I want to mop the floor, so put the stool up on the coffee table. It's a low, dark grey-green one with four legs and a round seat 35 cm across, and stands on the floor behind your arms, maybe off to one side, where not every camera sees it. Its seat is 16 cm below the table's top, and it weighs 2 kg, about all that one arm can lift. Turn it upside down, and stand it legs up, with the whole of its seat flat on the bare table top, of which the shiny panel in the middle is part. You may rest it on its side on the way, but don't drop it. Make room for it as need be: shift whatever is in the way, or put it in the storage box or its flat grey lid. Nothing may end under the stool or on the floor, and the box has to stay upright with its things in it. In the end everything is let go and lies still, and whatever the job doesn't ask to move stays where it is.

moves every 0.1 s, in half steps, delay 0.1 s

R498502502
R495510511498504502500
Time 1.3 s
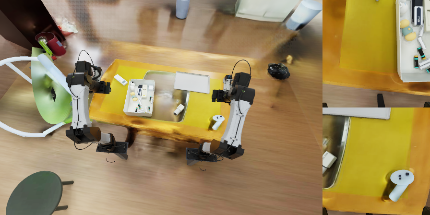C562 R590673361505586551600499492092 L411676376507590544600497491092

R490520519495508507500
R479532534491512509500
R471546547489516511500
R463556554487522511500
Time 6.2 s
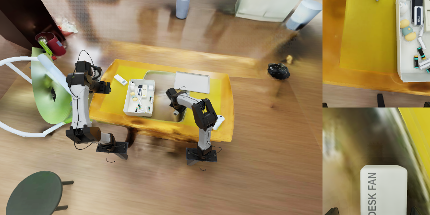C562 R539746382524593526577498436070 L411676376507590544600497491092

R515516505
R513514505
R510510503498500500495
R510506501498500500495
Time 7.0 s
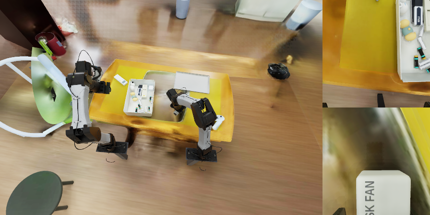C562 R540749382525593526576498436056 L411676376507590544600497491092

R508500503498498500490
R508500503498498500490
R508500503498498500490
R508500503498498502490
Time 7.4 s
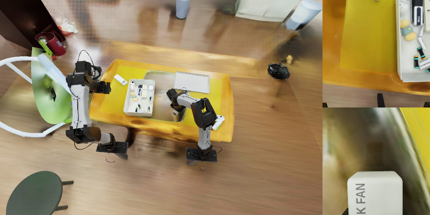C562 R540749382525593526576498436043 L411676376507590544600497491092

R508500503498498500495
R506500501498500502495
R508500501498500502495
R506500501498500502505
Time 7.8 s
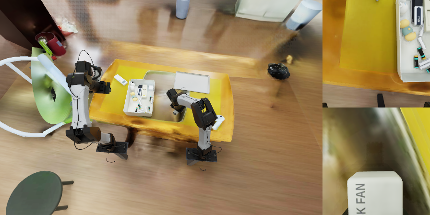C562 R540749382525593526577497436042 L411676376507590544600497491092

R506500501
R506500501
R506500501
R506500501
R504500502
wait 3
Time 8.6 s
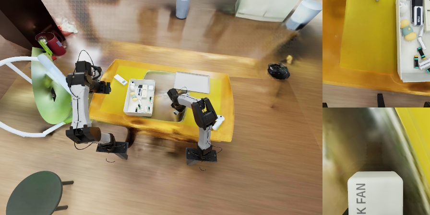C562 R541749383525594525577497436042 L411676376507590544600497491092

R498482498
R498466498
R498438500
R495410509
R505394526511504507500
R518388538517506508500
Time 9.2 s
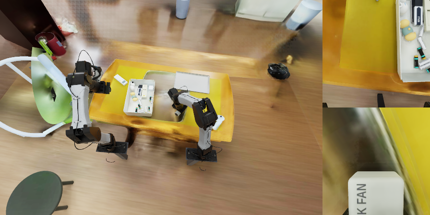C562 R544746379527595518576491436042 L411676376507590544600497491092

R544408538515510507500
R560430534513512505500
R568450531510512503500
R567456529510512503500
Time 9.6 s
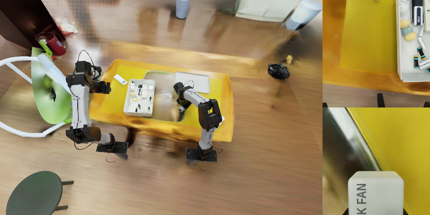C562 R552737383527594519572494430042 L411676376507590544600497491092

R567458527510510503500
R569460527510510503500
R569462529510510503500
R570462531512510503500
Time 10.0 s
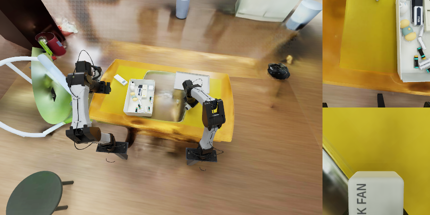C562 R566736385528595515565493424042 L411676376507590544600497491092

R570462535512510503500
R570462537512510501500
R571462541512510501500
R571468541512510501500
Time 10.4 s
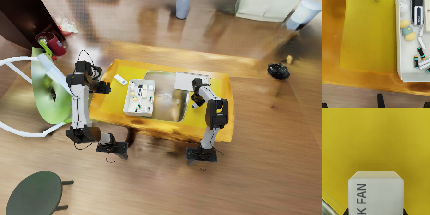C562 R579735388529595514558494419042 L411676376507590544600497491092

R570476539508510499500
R572484537506510499500
R572484537506510499500
R574482535506510499500
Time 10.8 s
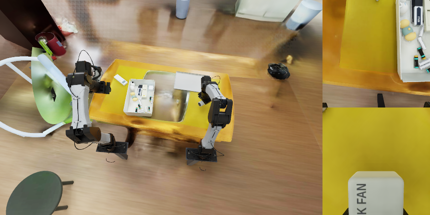C562 R592734391530594513551495414042 L411676376507590544600497491092

R574480535506510499500
R574482533506510499500
R576484530504510500500
R576484530504512500500
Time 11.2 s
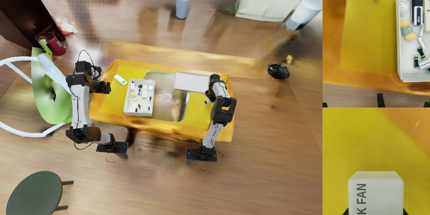C562 R606734395531594512544496410042 L411676376507590544600497491092

R576488530504512500500
R574492531504512500500
R565510527504508500500
R555524526
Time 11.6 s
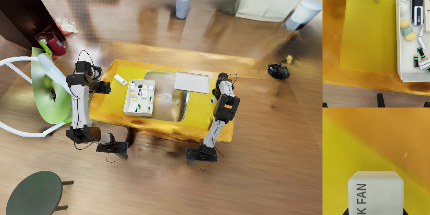C562 R619735397532594509537496407042 L411676376507590544600497491092

R533518523
R516520522
R506516523508498497500
R502522518
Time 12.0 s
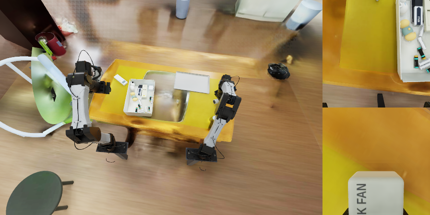C562 R625741399532594509535497407042 L411676376507590544600497491092

R498532504
R496530500
R496524500
R496518504
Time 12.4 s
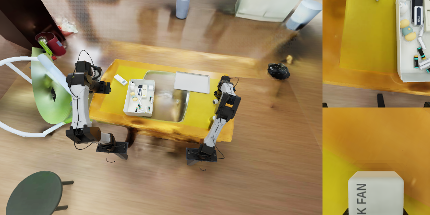C562 R625745400532594510535498407042 L411676376507590544600497491092

R496518504
R496520502
R496520500
R496516502
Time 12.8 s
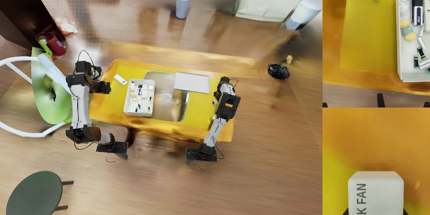C562 R625747400533594510535498407042 L411676376507590544600497491092

R496516502
R496510504
R496508502
R496504502
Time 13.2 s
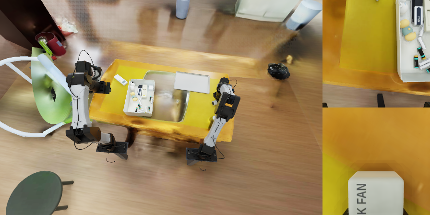C562 R625749400532594510535498407042 L411676376507590544600497491092

R496504504
R496502504
R496502504
R496502504
R496502504
R496502504
R496502504
R496502504
R496502504
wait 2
R500500502500500500523
R500500502500500500523
R500500502500500500513
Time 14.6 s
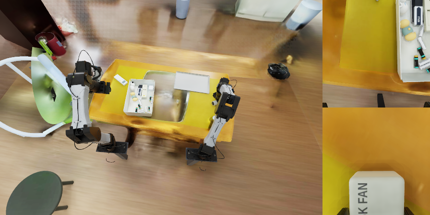C562 R625749400532594510535498407057 L411676376507590544600497491092

hold
hold
hold
R498470502
R496440500
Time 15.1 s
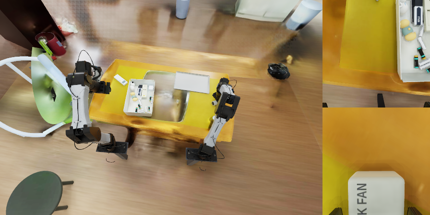C562 R625750400532594509535497407064 L411676376507590544600497491092

R496412502
R497390510508500497500
R495374509512498495500
R493364507515496492500
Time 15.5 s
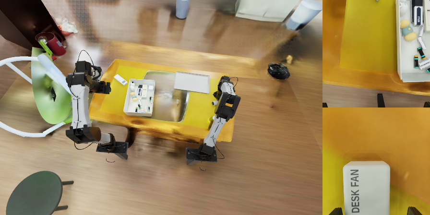C562 R624744397530595503536492407064 L411676376507590544600497491092

R491366491517494492500
R487374475515492490500
R483392452511490493500
R481414432507490493500
